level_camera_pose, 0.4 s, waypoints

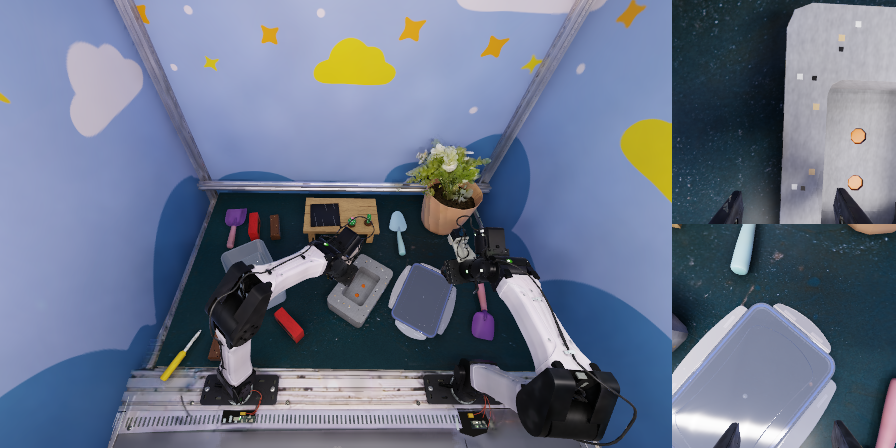R 364 717 410, -8 87 49, 98 -1 18, 48. L 44 799 439, 23 92 30, 84 -3 -54, 49. Camera 880, 2 78 63, 100 -2 0
R591679353492587549598499518048 L511700360523592530584497446049

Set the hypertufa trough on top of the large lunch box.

L513698361525591532583497444050
